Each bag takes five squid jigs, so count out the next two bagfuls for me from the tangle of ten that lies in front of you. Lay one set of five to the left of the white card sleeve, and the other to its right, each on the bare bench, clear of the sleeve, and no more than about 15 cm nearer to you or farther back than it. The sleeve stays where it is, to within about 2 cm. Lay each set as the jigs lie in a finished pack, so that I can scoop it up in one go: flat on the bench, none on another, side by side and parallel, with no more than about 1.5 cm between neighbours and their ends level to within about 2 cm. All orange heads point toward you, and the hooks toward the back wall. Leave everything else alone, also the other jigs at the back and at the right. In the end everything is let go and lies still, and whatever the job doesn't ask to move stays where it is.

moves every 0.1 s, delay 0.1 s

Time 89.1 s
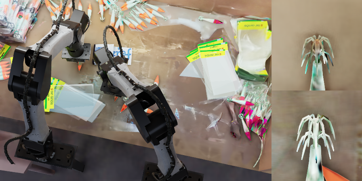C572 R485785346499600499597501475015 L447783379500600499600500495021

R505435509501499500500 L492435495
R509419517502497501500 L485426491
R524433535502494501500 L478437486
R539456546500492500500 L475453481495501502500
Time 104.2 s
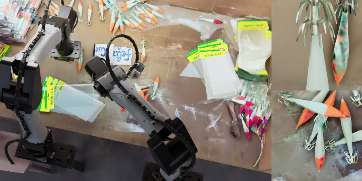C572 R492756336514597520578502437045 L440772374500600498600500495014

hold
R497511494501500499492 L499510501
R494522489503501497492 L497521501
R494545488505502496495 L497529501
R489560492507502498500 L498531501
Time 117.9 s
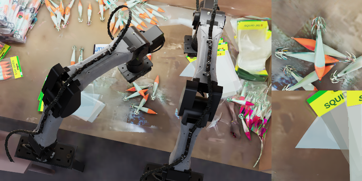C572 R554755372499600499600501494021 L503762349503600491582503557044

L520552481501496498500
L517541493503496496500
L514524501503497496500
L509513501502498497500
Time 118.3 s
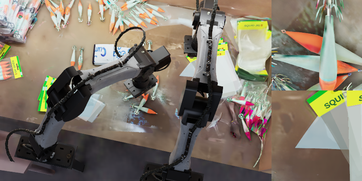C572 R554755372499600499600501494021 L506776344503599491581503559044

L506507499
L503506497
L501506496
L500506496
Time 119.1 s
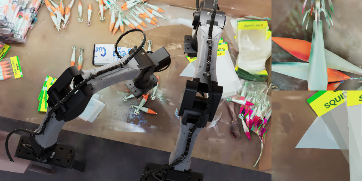C572 R554755372499600499600501494021 L508777345505600492580501560044

hold
hold
hold
hold
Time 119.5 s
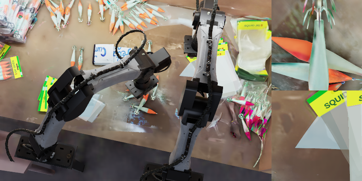C572 R554755372499600499600501494021 L508778344505600492580501560044

hold
L502505497
L505510494
L504513496
L502513500
L499508507
L497504510
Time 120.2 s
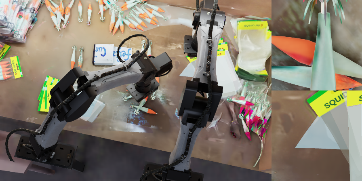C572 R554755372499600499600501494021 L508782342504600491581502559044

L497502510
L496501510
L496501509
L497500507
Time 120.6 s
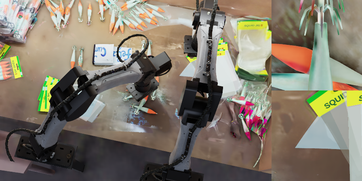C572 R554755372499600499600501494021 L508782344505600491580501560044

L497500506
L497500505
L497500505
L497500505
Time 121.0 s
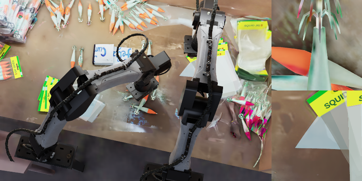C572 R554755372499600499600501494021 L508782344505600491580501560044

L498500503
hold
hold
hold
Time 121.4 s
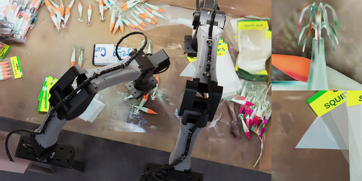C572 R554755372499600499600501494021 L507782345505600492580501560044

L500500500500500500464
L500500500500500500464
L500500500500500500481
hold
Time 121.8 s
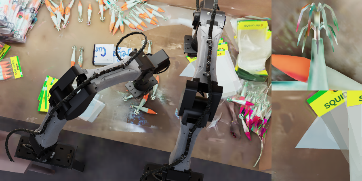C572 R554755372499600499600501494021 L507782345505600492580501560013

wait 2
L500492500501500500505
L500483500
R494501495501490500524 L495463503502501501500
R488501490502480500524 L492443505503502502500
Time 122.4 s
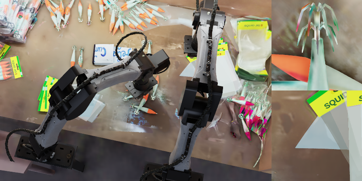C572 R554756372499600499600501494032 L507781345504599491580503559013

R476499481505461501513 L466442518505509501500
R467487479510445502500 L438449527506515501500
R462479479515434504500 L413466533505521502500
R460479482516428506500 L407480535504525503500
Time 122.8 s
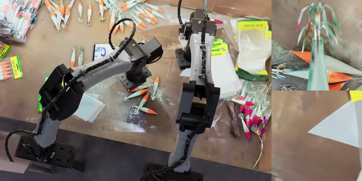C572 R544760363497600495593504537045 L493768352504600493585500553013

R459485481514426508500 L411490534504530502500
R458490479511424509500 L416493533505533501500
R457492476509423510500 L418492535506534500500
R456492473507423511500 L420490538508534499500
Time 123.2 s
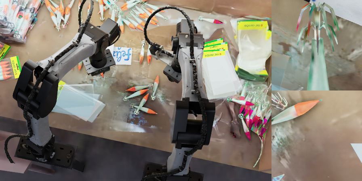C572 R532759355491600498544506589045 L463769362501600491594502534013

R456491471506424511500 L422491539508534499500
R456490469504425512500 L422493538508535500500
R463490470502436510500 L443502529507530500500
R471490471500447509500 L463511522506524500500
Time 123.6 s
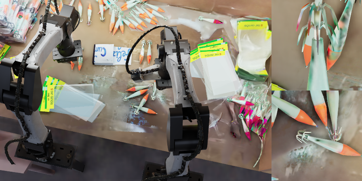C572 R518759347486599492473504596045 L436769373501600495599499511013

R483491478499466507500 L485510514505517501500
R492490483499480505500 L497508508503512501500
R496490487499490504500 L500501507503507501500
R497491488499495503500 L500498507504504501500
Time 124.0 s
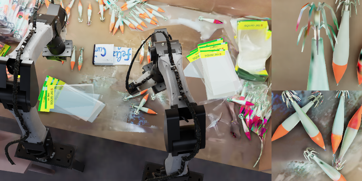C572 R514759344486598489448502586045 L433773374501600496600499497013

R497491489498497503500 L500497506503502501500
R497491489498498503500 L500497505503501501500
R498491491 L500497504
R499493494 L500498503
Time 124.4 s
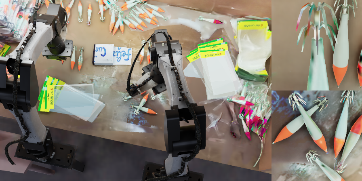C572 R514758343484598487446502584045 L433773375501600497600499495013

R499496496 L500498502
L501498501
L501497500
L501498500
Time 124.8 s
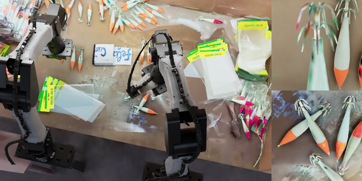C572 R513756341483598486446502584045 L433773376500600498600500495013

L500498500
L500498500
L500498500
L500498500
L500498500
L500498500
L500498500
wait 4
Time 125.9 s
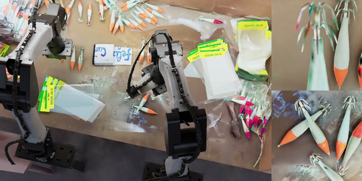C572 R513756341483598486446502584045 L433772376500600499600500495013

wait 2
R495513501500497501490 L501511499
R490525501499494502490 L501522497
R485547498499493503495 L501529497
R482563498498493504500 L501530500
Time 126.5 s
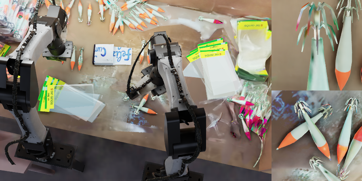C572 R512762340483597485443503582036 L432776374500600497600500495013

R484560499499495504500 L501525505
R486549505502496503500 L501523505
R489531509505498503500 L501522503
R491522508505499503500 L501520500
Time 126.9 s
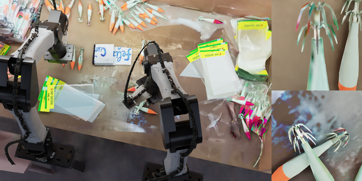C572 R508778338482597481440504580036 L433780375501600501600499495013

R494517505503499502500 L500519499
R495515502 L500518499
R498514501500499500500 L500516498497500500500
R500514500499500499500 L500514498497500500500
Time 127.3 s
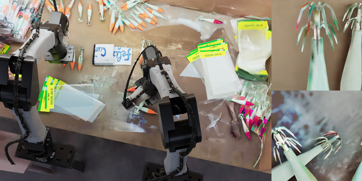C572 R507781339481597485439500579036 L433782376501600502600499495013

R501512500 L500513497496500500500
R501509499 L500512497496500500500
R501508499 L500512497496500500500
R501507498 L500510497
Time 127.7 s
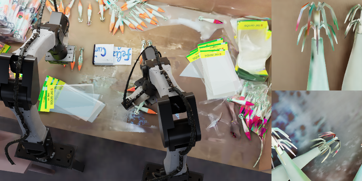C572 R507782340481597485439500579036 L433784375500600499600500495013

R501507498 L500505499
R501507498
R502506498
R501504498
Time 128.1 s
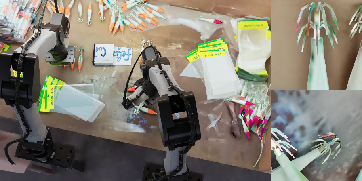C572 R507783339481597484439501580036 L433785375500600499600500495013

R501502499
hold
hold
hold
R500500500500500500474 L500500500500500500514
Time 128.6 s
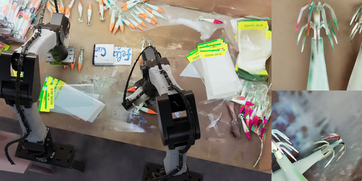C572 R508784339482597484440502580036 L433786375500600498600500495013

R500500500500500500474 L500499500500500500507
R500500500500500500487
R500500500500500500494
R500500500500500500494
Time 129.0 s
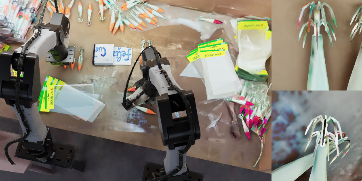C572 R508784339482597484440502580016 L433786375500600498600500495021

R500500500500500500494
R500492500501500499490 L500492500
R501484500501500498490 L500484500
R502463502503501495490 L500466501
R504442505505503494490 L501448502
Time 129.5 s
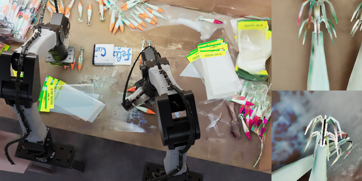C572 R508783338484597483440505580016 L432784375500600497600500495021

R506436522507522492490 L501440503
R511442532506542491490 L500440499
R514465537502558492490 L499459494
R516483538499568493490 L499476491
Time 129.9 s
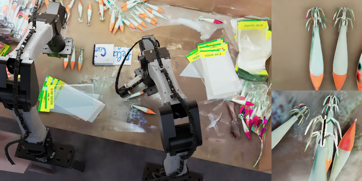C572 R508765349488599496464499593016 L433769378501600500600499495021

R517496540497572494490 L499487491
R516500543497575495490 L499489495
R515497546498575495490 L500489499
R515494548499576496490 L500489500
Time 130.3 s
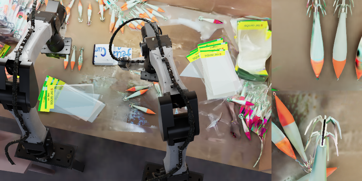C572 R513767362493600499533503594016 L433769375500600497600500495021

R515493548499576496490 L500489501
R516494545498577496490 L500490502
R516497542496576497490 L500493502
R516499540495575498490 L500498501
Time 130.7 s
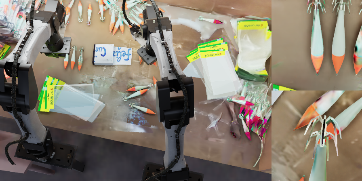C572 R516767379497600502587502549016 L433766375500600499600500495021

R514508527496559499490
R512517514496544499504
R509513500496526499490
R506504502499515499494
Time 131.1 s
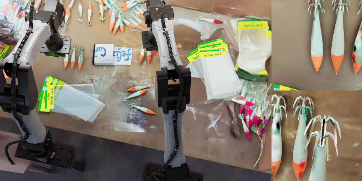C572 R520772385498600497600502501016 L433766375500600499600500495021

R504497505502507499494
R504494505503504499494
R503494506503502499490
R504494506503502499490
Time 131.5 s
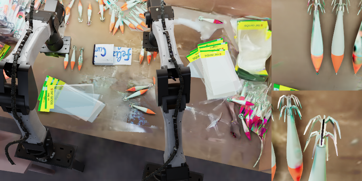C572 R520773385498600497600502495015 L433766375500600499600500495021

R503494506503501500504
R503495505
R501496504502500500490
R500497503
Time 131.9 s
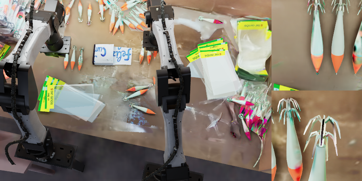C572 R520772386498600498600501494015 L433766375500600499600500495021

R500497502501500500504
hold
R500499501500500500490
hold
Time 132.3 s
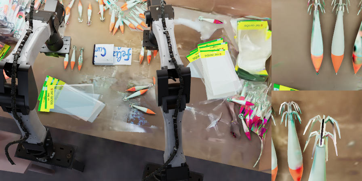C572 R520771386498600499600502494015 L433766375500600499600500495021

R500501499500500500504
R500503497
R501503497499500500490
R501502498
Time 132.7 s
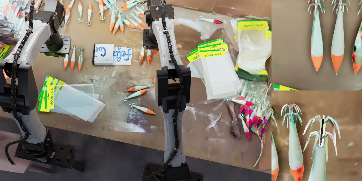C572 R520771387498600499600502494015 L433766375500600499600500495021

R500501499500500500504
hold
R500499500500500500490
R500498501
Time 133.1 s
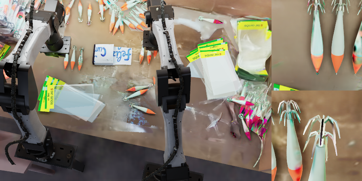C572 R520772386499600498600501494015 L433766375500600499600500495021

R500498501501500500504
R500498501
R500498501501500500490
R500498501
